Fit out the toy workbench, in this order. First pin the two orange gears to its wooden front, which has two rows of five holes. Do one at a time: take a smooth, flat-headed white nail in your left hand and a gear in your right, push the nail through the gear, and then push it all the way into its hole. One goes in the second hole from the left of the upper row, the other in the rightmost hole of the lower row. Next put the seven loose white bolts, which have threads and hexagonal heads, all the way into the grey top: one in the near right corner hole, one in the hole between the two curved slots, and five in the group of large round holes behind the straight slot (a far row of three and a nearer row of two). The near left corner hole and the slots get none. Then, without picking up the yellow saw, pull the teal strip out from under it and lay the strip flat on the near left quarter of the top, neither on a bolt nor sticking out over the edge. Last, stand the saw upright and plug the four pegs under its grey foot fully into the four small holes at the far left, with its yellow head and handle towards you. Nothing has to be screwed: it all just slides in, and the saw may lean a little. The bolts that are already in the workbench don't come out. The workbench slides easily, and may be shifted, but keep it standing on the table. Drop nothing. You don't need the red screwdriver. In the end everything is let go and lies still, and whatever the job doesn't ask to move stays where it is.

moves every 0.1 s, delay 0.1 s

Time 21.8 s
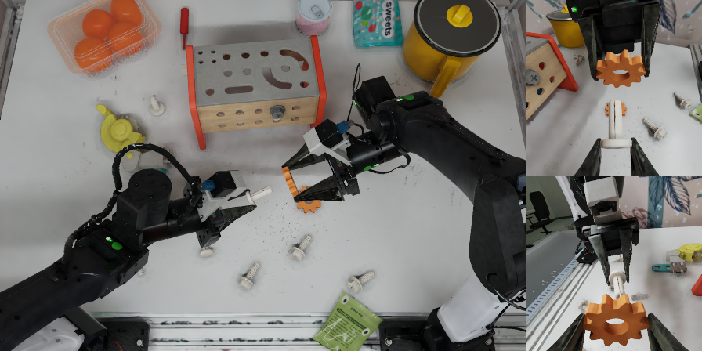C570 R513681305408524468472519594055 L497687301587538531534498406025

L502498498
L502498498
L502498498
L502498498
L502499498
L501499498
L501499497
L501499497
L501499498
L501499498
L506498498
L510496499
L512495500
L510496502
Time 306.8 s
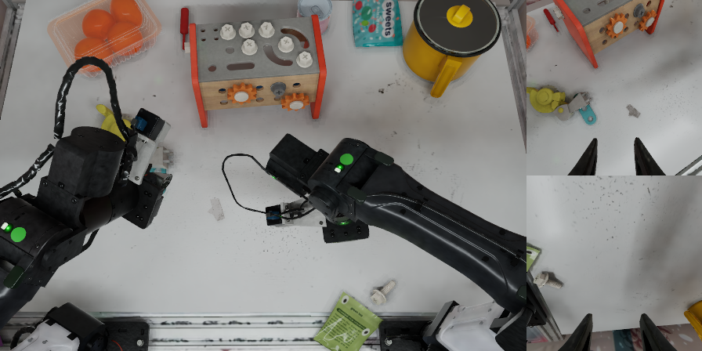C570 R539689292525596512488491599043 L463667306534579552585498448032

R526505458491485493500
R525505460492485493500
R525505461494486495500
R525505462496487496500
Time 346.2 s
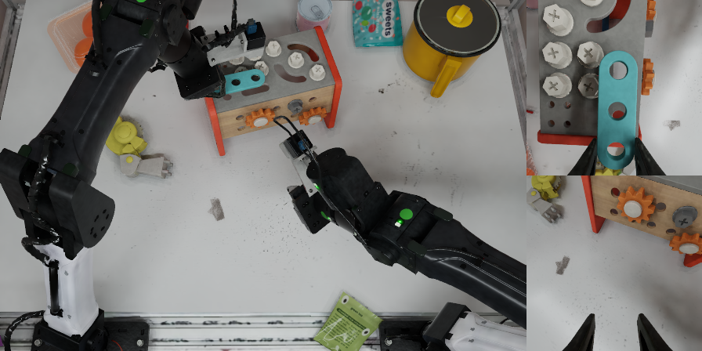C570 R518687308462577551581501559038 L484676347531595508529499404033

L511491499501503494490
L510491499501503494490
L510491499501503494490
L510492499501503494490
L510491499501503494490
L510492498501503494490
L510492498501503494490
L510492498501503494490
L509492498501503494490
L509492498501503494490
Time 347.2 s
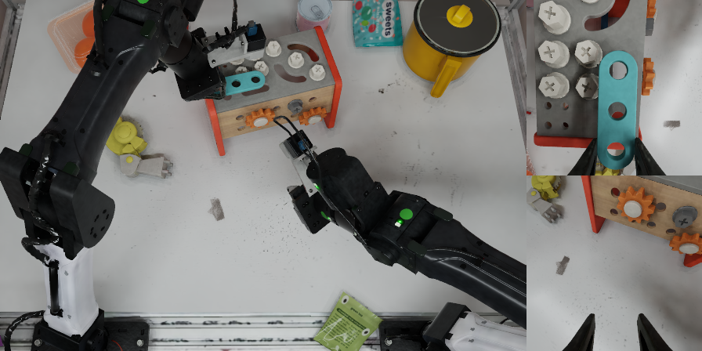C570 R518687308462577551581501559038 L484675347532594509528500404033

L508492498501503495490
L507492498501502495490
L507492498501502496490
L507493498501502496490
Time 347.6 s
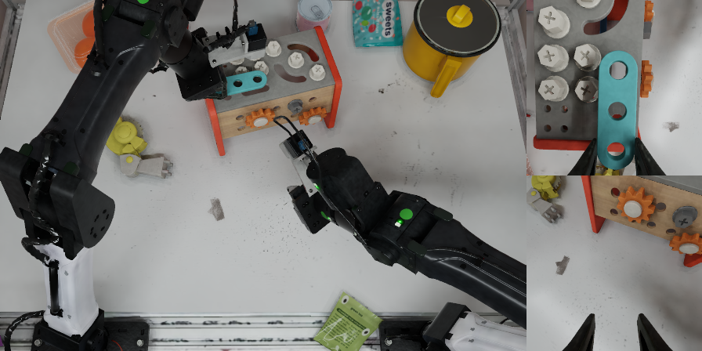C570 R518687308462577551581501559038 L485676347533594509528499404033

L506493498501502496490
L506493498501502496490
L506493498501502496490
L506493498500502496490
L506492498500502496490
L505492498501502496490
L504493499501502497490
L504493499501501497490
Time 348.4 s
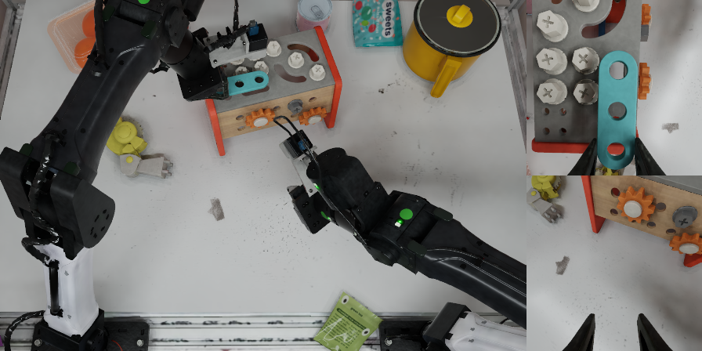C570 R518687308462577551581501559038 L485675347534594508527499404033

L504493499
L504493499
L503493499
L503493499
L503493499
L503493499
L503493499
L503493499
L502494500
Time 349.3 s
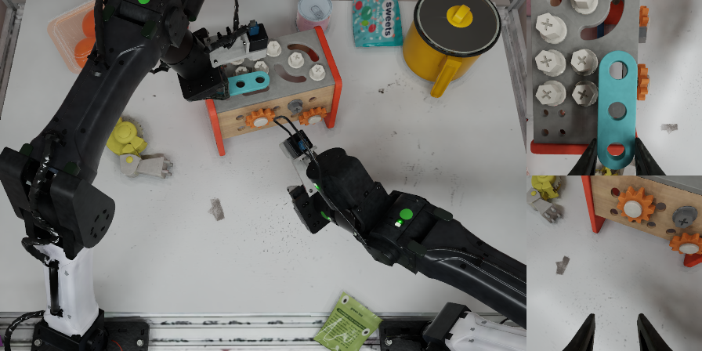C570 R518687308462577551581501559038 L486675347535593508527498404033

L501494500
L501494501
L501494501
L501494501
L501494501
L501494501
L501495501
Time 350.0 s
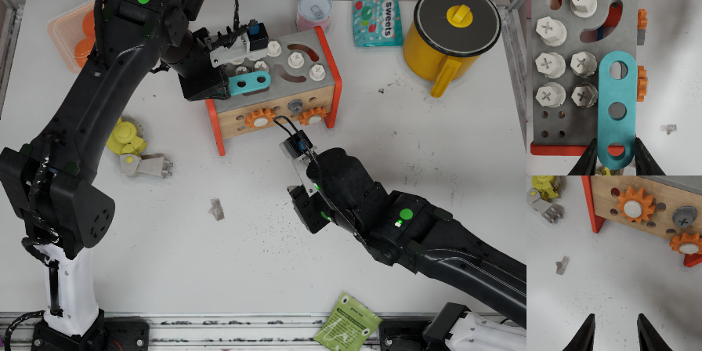C570 R518687308462577551581501559038 L486675347536593508526498404033

L500496500
L500496500
L501503500502500498490
L502511500502500497490
L502517500501500497490
L502519503502499497490
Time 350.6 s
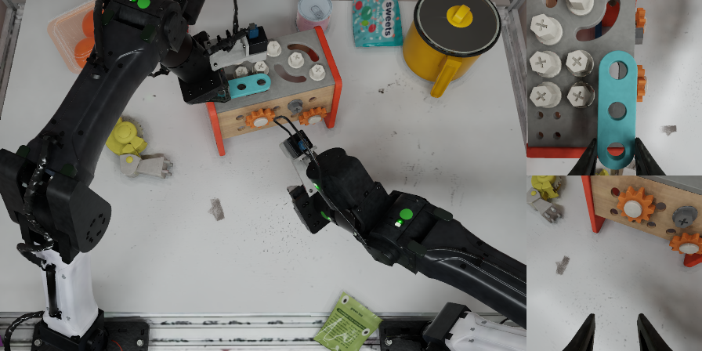C570 R518687308462577551581501559038 L486678345537593507526497404033

L503516506502499498490
L502513505502499498490
L502505505503499498490
L501503503
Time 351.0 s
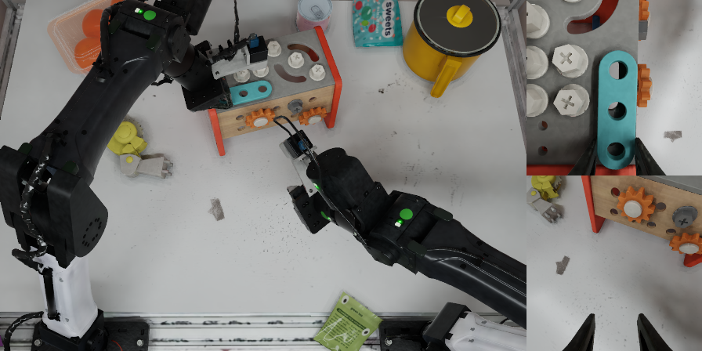C570 R518687308462577551581501559038 L487682346538592508526497403033

hold
hold
hold
hold
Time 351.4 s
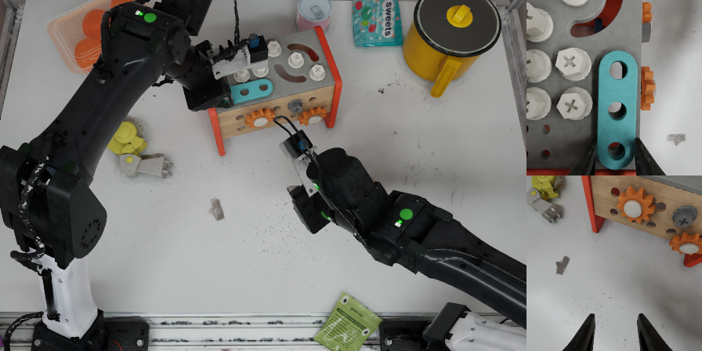C570 R518687308462577551581501559038 L487682347539592509526499403033

hold
hold
hold
hold
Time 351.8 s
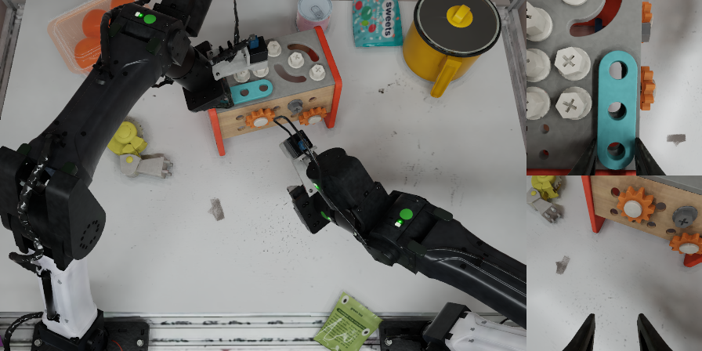C570 R518687308462577551581501559038 L487682346539591510526499403033

L500500500500500500514
L500501500500500500511
L500501499500500500510
L500500500
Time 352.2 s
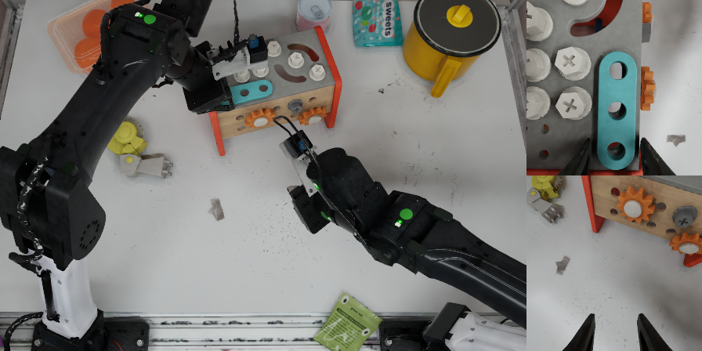C570 R518687308462577551581501559038 L487683346539591510526499404044

hold
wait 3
L498489499
L497478499
L490469496493488498500
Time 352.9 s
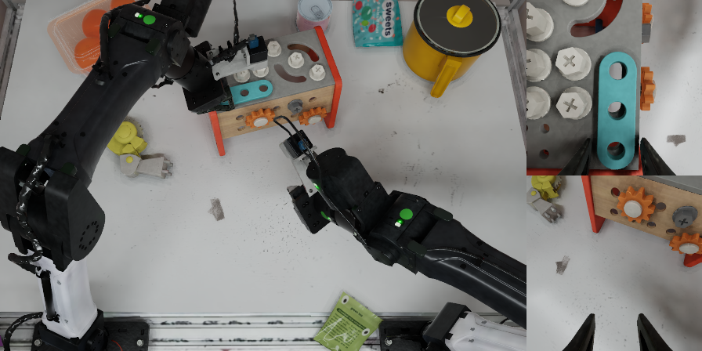C570 R518687308462577551581501559038 L487680347540591510526499404043

L484468493486475497500
L473485485477461496505
L465498480472452495505
L462507477470446495510
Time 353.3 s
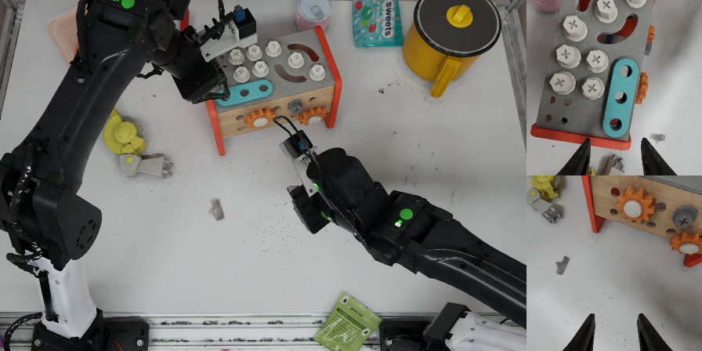C570 R518687308462577551581501559038 L482672345541591510552486416048

L462510477470444494507
L464512480472443493506
L464515483473442493500
L465516486474442493500
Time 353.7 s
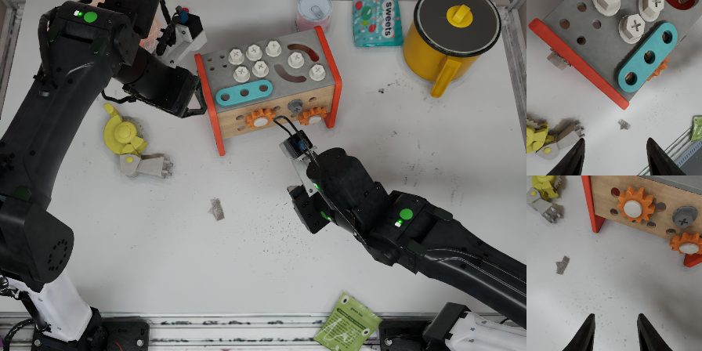C570 R518687308462577551581501559038 L470675336540591505586464464056

L466517488475442494500
L467519488475442494500
L468521487475442494500
L468522487475441494500
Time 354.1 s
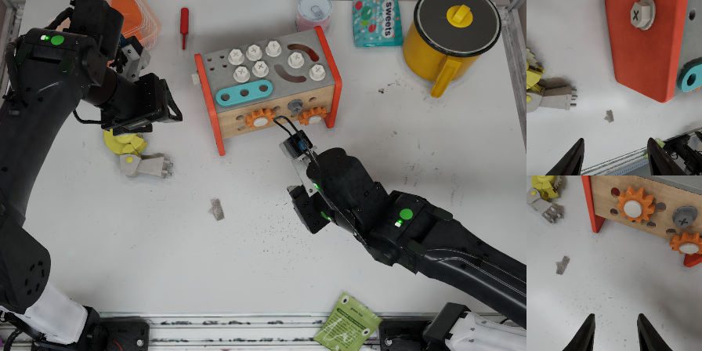C570 R518687308462577551581501559038 L459680331542591506587458525056

L469523488475441494500
L470525489475442493500
L471528489475442493500
L475532490475444493500
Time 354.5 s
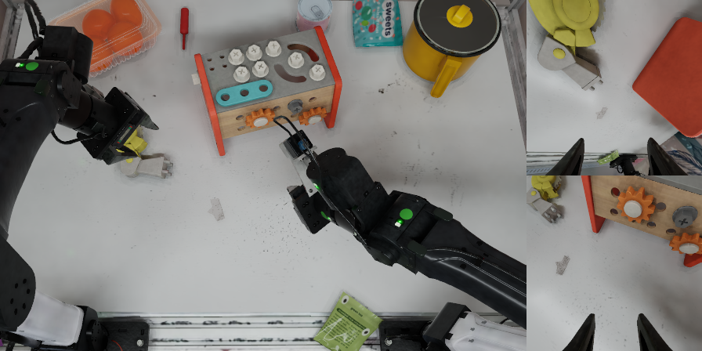C570 R518687308462577551581501559038 L450688327544590507555467577056

L480535492474445494500
L490533498481460496500
L497531502488473497500
L500522503493485499500
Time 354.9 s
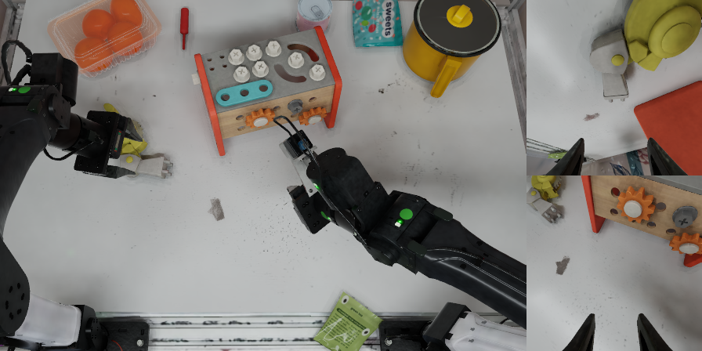C570 R518687308462577551581501559038 L446696325545589509515483597056

L499516502495492500500
L498511501496496501500
L498511499496498501500
L498511497495499501500
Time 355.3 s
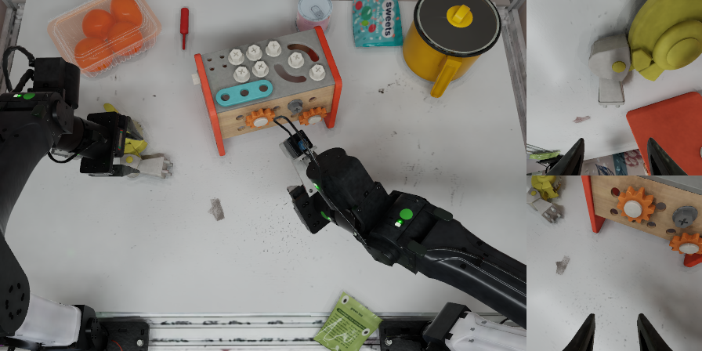C570 R518687308462577551581501559038 L446698326545588512508483598056

L498512496495499501500
L498512495495499501500
L498512495495499502500
L498512495495500502500
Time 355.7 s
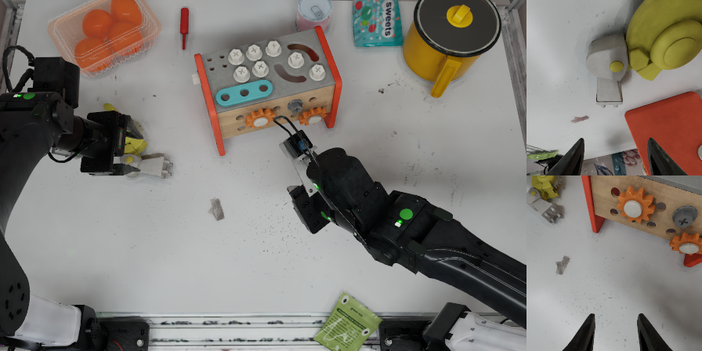C570 R518687308462577551581501559038 L446698327546588512508482598056

L498512495495500502500
L497512495495500502500
L497512495495500502500
L497512495495500502500
L498515495495499502500
L498518496495499503500
L499520496495499503500
L499520498495499504500
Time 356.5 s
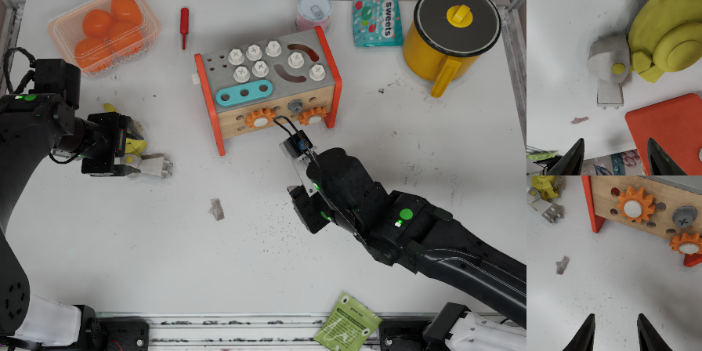C570 R518687308462577551581501559038 L446699327546588512507483598056

L499520498496499504500
L499520499496499505500
L498521498496498505500
L498521499496498505500
